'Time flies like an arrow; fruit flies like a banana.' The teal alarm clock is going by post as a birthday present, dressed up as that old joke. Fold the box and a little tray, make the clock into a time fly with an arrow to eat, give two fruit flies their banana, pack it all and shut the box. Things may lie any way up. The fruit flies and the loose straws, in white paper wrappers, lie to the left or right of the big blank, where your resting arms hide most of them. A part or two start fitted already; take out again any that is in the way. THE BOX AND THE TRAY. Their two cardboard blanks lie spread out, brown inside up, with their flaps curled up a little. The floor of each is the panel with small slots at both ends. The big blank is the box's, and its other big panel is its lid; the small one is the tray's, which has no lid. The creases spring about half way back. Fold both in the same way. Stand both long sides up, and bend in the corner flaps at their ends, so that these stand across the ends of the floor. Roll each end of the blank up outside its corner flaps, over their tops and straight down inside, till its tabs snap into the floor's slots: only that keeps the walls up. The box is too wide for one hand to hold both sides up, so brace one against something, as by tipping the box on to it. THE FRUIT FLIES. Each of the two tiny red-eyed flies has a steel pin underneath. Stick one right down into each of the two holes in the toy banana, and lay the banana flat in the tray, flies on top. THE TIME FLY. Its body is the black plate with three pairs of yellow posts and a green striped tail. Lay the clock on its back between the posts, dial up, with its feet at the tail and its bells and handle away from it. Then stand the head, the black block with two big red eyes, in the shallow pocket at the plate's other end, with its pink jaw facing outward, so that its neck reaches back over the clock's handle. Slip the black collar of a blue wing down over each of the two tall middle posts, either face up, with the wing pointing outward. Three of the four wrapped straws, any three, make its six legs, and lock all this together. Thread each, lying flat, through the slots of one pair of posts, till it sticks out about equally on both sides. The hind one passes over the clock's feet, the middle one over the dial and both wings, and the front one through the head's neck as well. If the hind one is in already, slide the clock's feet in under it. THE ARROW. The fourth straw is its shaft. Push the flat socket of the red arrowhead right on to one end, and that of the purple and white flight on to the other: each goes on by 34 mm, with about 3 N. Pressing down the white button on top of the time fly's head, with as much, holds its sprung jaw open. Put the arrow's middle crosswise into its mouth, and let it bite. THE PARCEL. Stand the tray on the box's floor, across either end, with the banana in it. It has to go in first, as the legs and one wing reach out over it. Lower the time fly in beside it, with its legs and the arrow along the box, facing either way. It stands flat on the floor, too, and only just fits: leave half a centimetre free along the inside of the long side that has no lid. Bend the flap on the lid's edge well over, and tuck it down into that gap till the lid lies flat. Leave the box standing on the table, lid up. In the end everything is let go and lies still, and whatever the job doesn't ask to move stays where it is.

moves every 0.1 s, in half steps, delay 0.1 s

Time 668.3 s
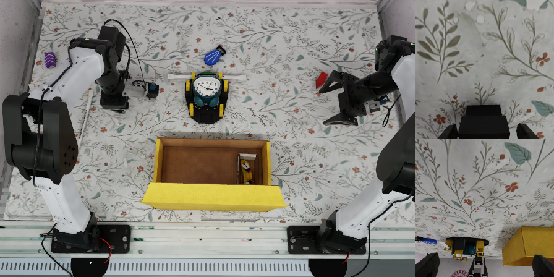C572 R578696338448586499500499400091 L440711347501600497498497400051

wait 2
L499492504
L499488504
L499484504
L500480504
L500476506
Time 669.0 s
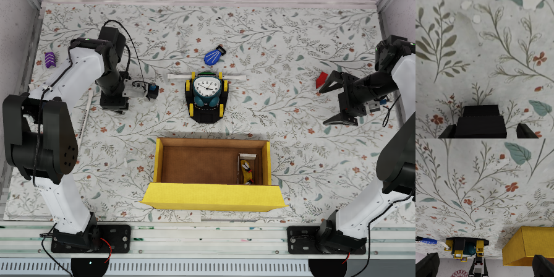C572 R578696338448586499500499400091 L440711346501600496498496400051

L501470509
L499466513
L501464515
L499452513
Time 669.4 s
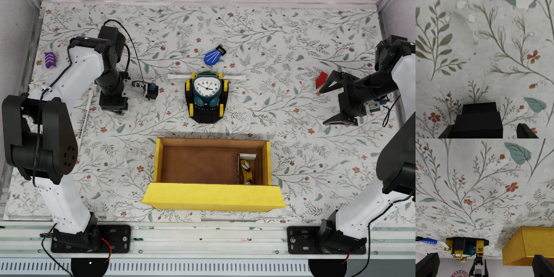C572 R578696338448586499500499400091 L440710345501600495498495400051

L500440511
L500430511504500501500
L499424508
L498444506
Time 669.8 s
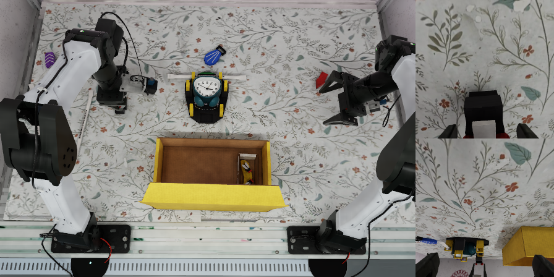C572 R578696338448586499500499400091 L440703347501600496498496400051

L496466499
L497482497
L497484501
L498484506
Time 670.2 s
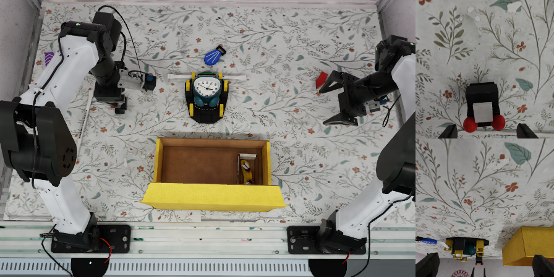C572 R578696338448586499500499400091 L440700346501600495498495400051

L499484508
L498484510506500500500
L498484510506498500500
L498484510506500500500
L500484511506500500500
L500484511506500500500
L500484511506500500500
L500484511506500500500
L496484509508492501500
L493484506508486501500
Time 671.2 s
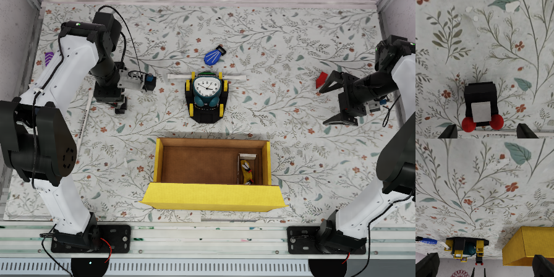C572 R578696338448586499500499400091 L440699346501600495498495400051

L493486506507488503500
L496494505506492502500
L496500505503494503500
L496504505
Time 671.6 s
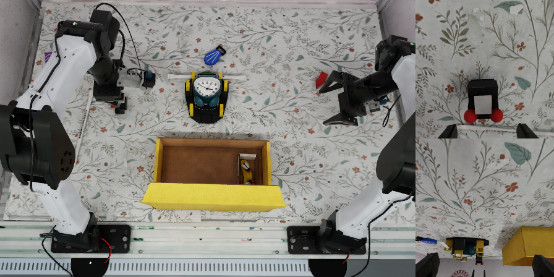C572 R578696338448586499500499400091 L440697346501600497502497400051

L496504505
L494504504
L494504504
L494504504
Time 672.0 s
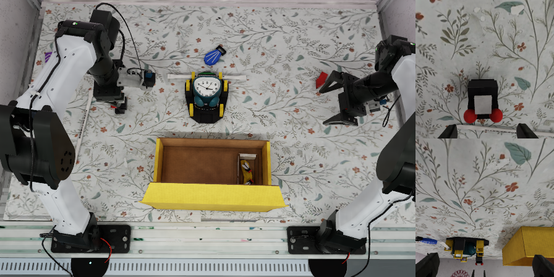C572 R578696338448586499500499400091 L440697346501600497504497400051

L494504504
L494504504
L497504503
L497504501
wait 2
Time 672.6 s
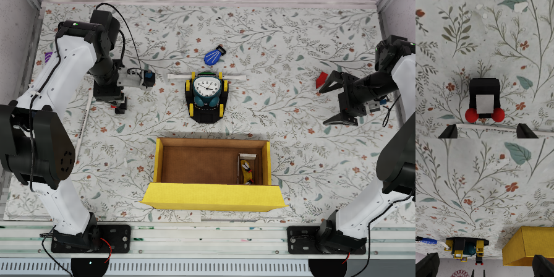C572 R578696338448586499500499400091 L440697347500600498504498400051

hold
L500508500
L502512501
L502516501
L501518503501500498500
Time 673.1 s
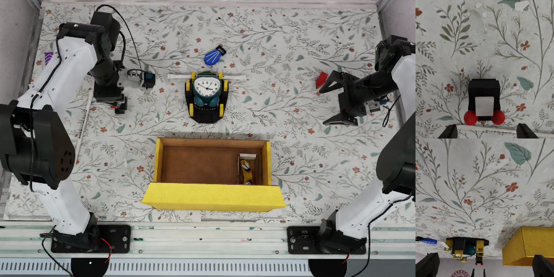C572 R578696338448586499500499400091 L440699347499600498504498400051

L500520504
L502520505
L502514505
L503510503
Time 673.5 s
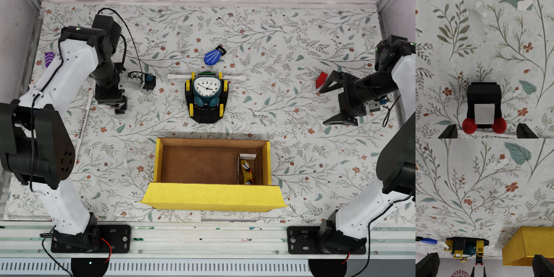C572 R578696338448586499500499400091 L440701347500600498504498400051

L504508501
L504508501
L503508499
L503506499
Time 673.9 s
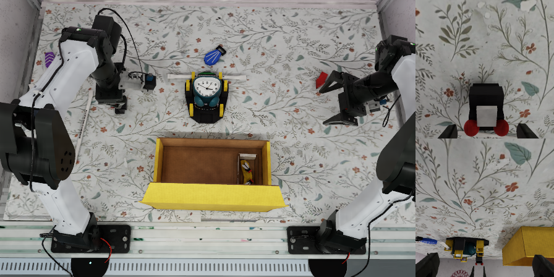C572 R578696338448586499500499400091 L440702347500600499504499400051

L503506499
L503506499
L503506499
L503506499
L503506499
L503506499
L503506499
L503506499
L503504499
L503504499
L502504501
L503504499
L502504501
L503504499
L503520499
L503532499
L503532499
L503530503
L502528505
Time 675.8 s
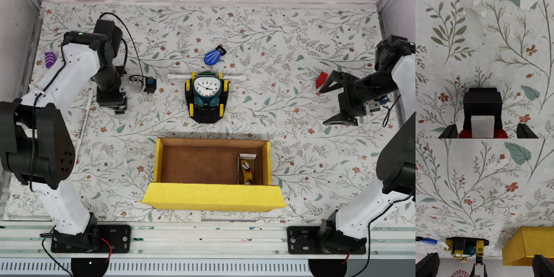C572 R578696338448586499500499400091 L440704346500600499504499400051

L503532503
L503532503
L503530503
L503530503
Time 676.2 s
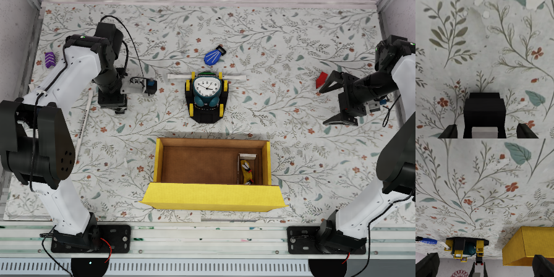C572 R578696338448586499500499400091 L440707346500600500504500400051

L503532499
L503528499
L503522499
L502516501
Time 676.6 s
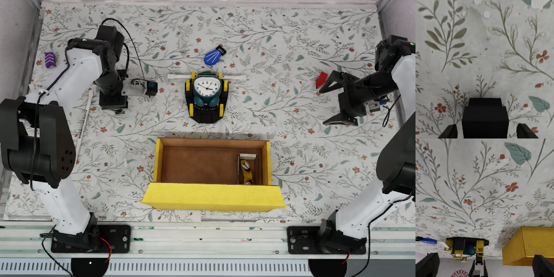C572 R578696338448586499500499400091 L440709347500600500504500400051

L502516501
L503514499
L503510499
L503508499
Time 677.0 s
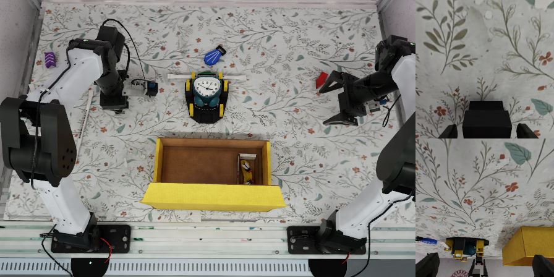C572 R578696338448586499500499400091 L440710347500600500504500400051

L501508498
L501508498
L501506498
L503506499
L503506499
L503506499
L501506498
L501506498
L500504500
hold
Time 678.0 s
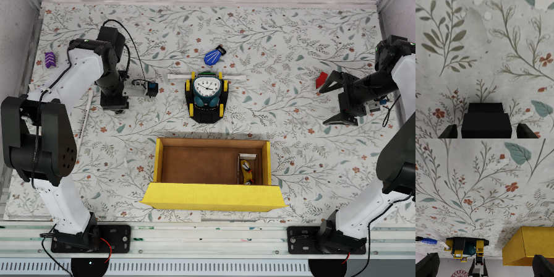C572 R578696338448586499500499400091 L440711347500600499504499400051

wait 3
L500502500498500499492
L500500500498500499492
L500498500500500500484
L502496501500500500484
